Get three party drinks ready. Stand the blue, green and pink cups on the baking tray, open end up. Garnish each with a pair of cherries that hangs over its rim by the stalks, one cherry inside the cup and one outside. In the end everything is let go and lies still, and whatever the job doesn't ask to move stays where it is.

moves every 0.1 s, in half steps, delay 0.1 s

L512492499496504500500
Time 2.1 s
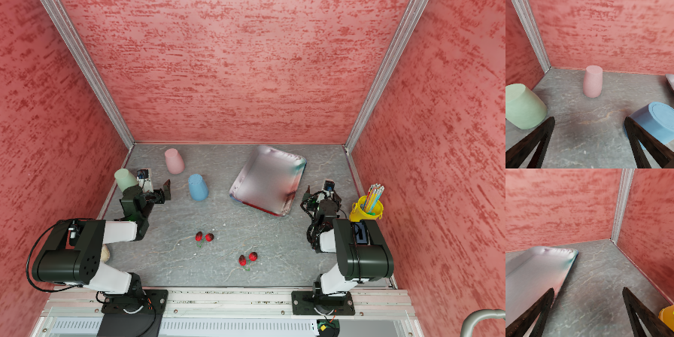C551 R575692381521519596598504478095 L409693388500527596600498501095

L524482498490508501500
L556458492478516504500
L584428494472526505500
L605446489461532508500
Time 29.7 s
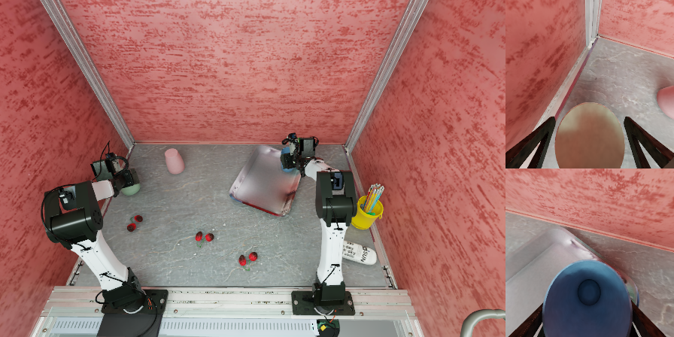C551 R550704437479564574596499528079 L365707405476564573594498533094

R500502498500500500516 L502500500500500500463
R498502498500500500516 L502500500500500500463
R500502498500500500512 L502500500500500500481
L500500500500500500489
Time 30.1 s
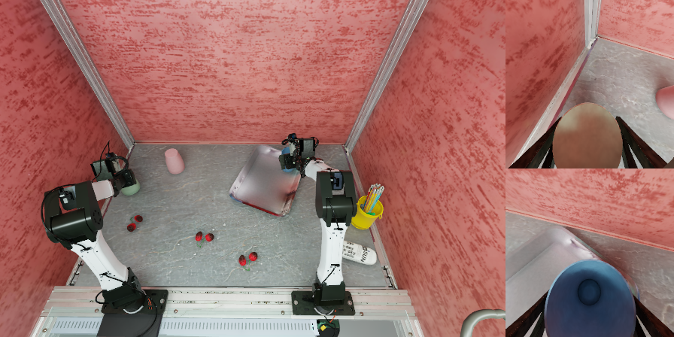C551 R550704437479564574596499528093 L365707405476564573594497533069

R500496500 L500500500500500500489
R500496500 L500500500500500500489
hold
R500496500
R501486494
R505474487
R509446471 L500476502502502498490
R512414457 L500454502502502496490
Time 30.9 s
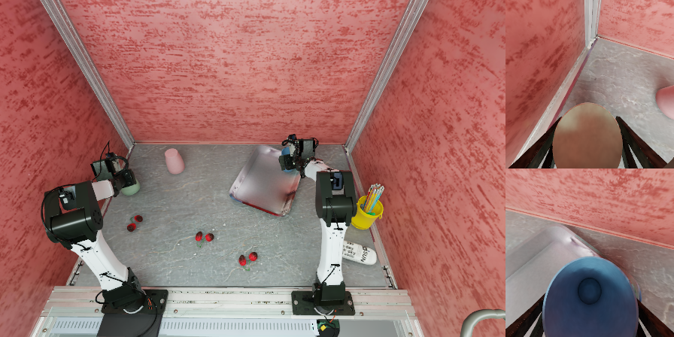C551 R550705436479564574596499528093 L365707405476564573594497533069

R510376443502500504500 L524412500504504483490
R510356437507500507500 L546376493507506473490
R488374423501504526500 L599376484512510457490
R469404411492506545500 L644392477512512442490
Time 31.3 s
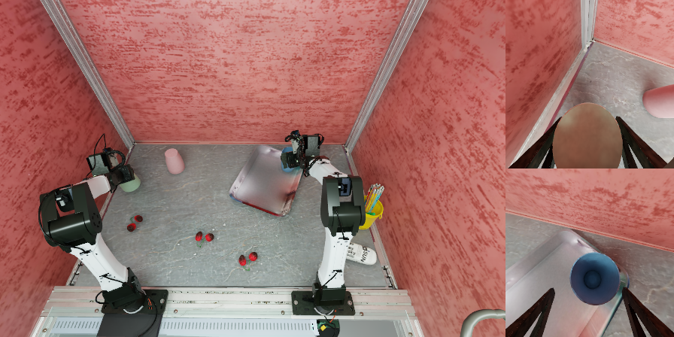C551 R550694430478564574596500529093 L366701406481566573595493532069

R447442409486508562500 L682434470509514431490
R431460412483508572500 L699464464505516425490
R426460419486510576500 L697480456502514421490
R418446428490510579500 L687474457502512421490
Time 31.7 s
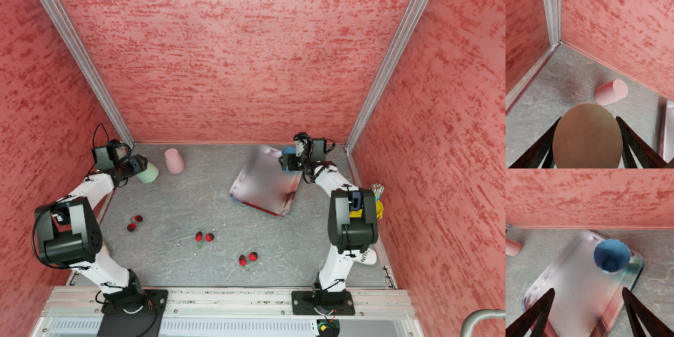C551 R545686414465561571593529521093 L392685404506560579590462522069

R417430434496510581500 L681462462506510423490
R419422438500512580500 L680446470512510422490
R422420440500514580500 L678438472514508424490
R424420441500514580500 L677434476516508422490
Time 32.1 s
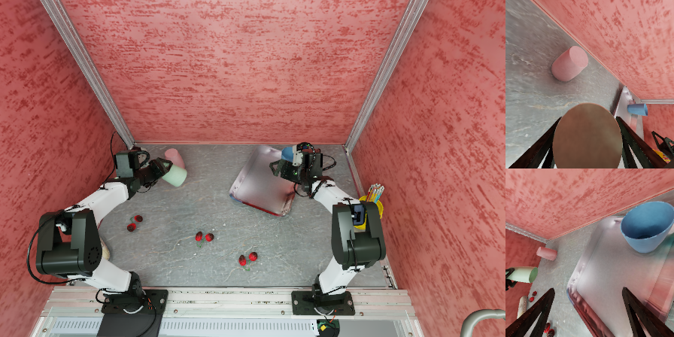C551 R534686403450552569580559513093 L418684399529556578574436518069

R426418441500514582500 L673430477516508422490
R428416443500514582500 L671426479518508422490
R430414445500516582500 L667422479518506422490
R434412446502518582500 L665422483520504420490
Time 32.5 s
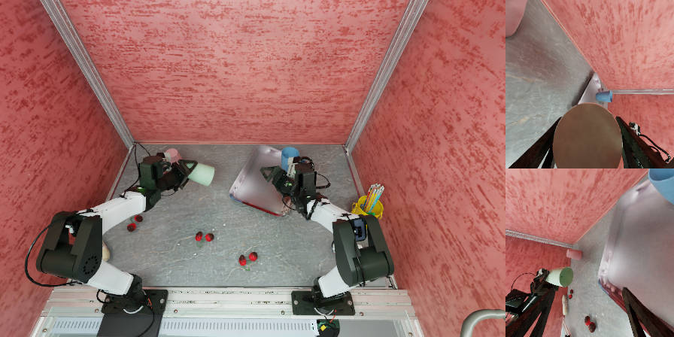C551 R519683389437534569549587501093 L450679394554536576545411510069

R445414453502520578500 L647434487516502424490
R456414460503522574500 L630440489513500428490
R476418476506522560500 L588442493512496442490
R489424487509520547500 L556440496514494454490
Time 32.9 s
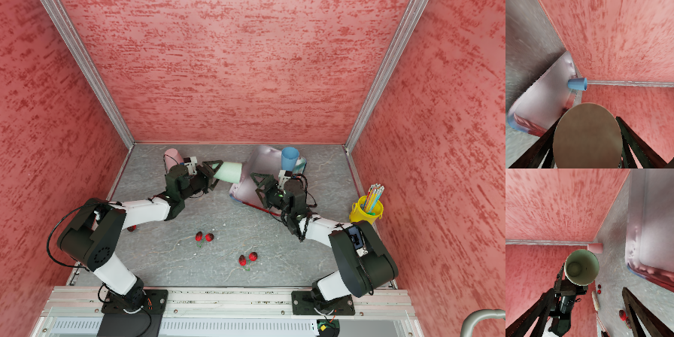C551 R507681379431519570520598494093 L475675391566517573518402506069

R506432501511518533500 L522442502513494469490
R513444507512516521500 L505448506512492479490
R513454507511512513500 L498456504511494485490
R510464503511508507500 L498466502509496489490
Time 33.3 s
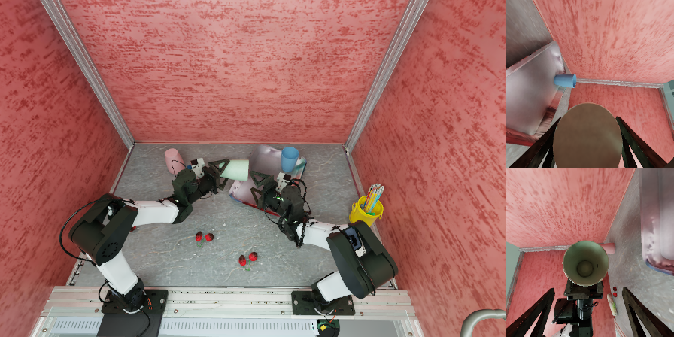C551 R504676377434507574502600492093 L482672390567505574503400503069

R508468501511506505500 L498470502507498491490
R508472501508506503500 L500474500505498493490
R506476501508506501500 L500480500506498495490
R504482502506504501500 L500482500
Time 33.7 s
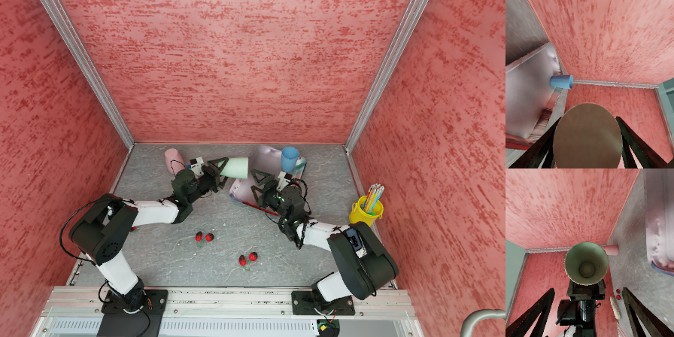C551 R505674378435504576500600494093 L482670391566502575500400502069

R502492502 L500486498
L502490498
L502492498
L502494498
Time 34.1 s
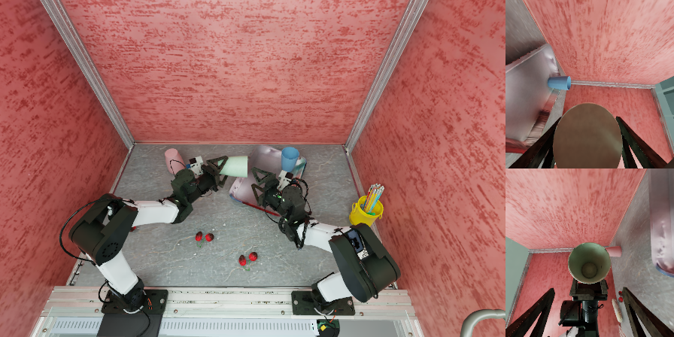C551 R505671378436502577499600497093 L481669391565500576499400500069

L502496498
L502496498
L500496498
hold
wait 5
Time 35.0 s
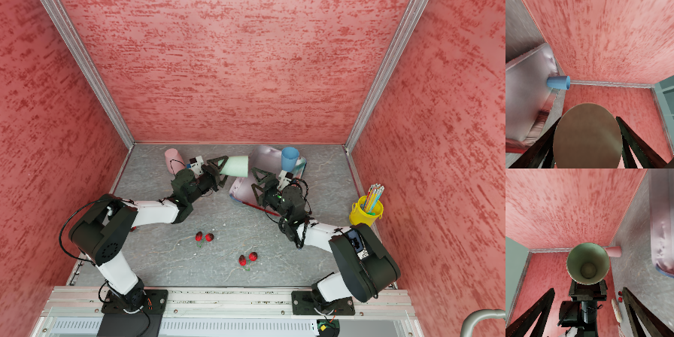C551 R505671378436502577499600497093 L482668391565499576499400500069

hold
hold
R482500520
R468498537498498498500
R468494537
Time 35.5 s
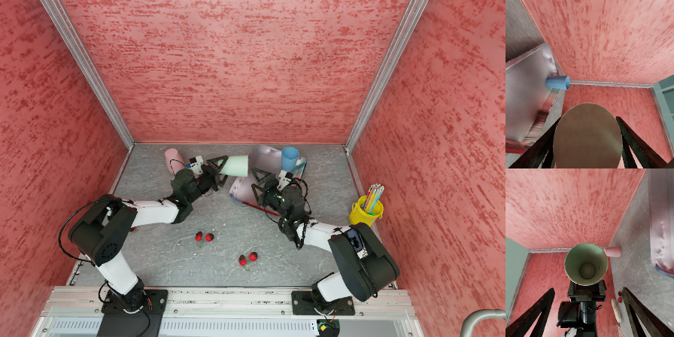C551 R505672379436502577500600497093 L482668391565499576499400500069

R468488537
R471494533
R472502537
R479504528
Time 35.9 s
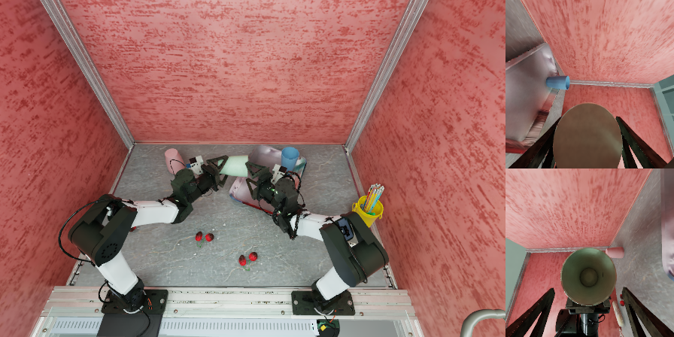C551 R500671384435502576500600498093 L482668391565499576499400500069

R484502524
R484500522
R484502524
R484502522
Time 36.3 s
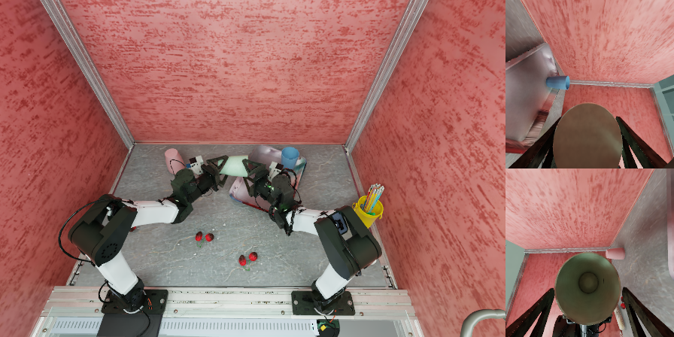C551 R497671387435502576500600497093 L482668391565499576499400500069

R484504522
R484504522
R486504521
R489504515
